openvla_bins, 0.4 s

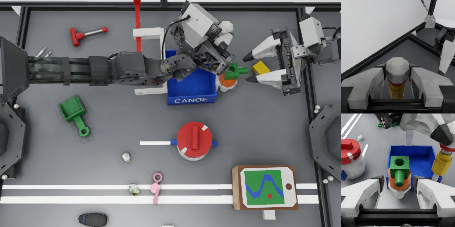R 186 -106 738, -92 17 34, -8 -96 28, 45. L 124 -193 715, 67 -53 51, 70 68 -21, 32. Camera 821, -1 -29 -96

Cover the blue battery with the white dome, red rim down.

128 128 128 128 128 128 180 128 129 132 128 128 128 0
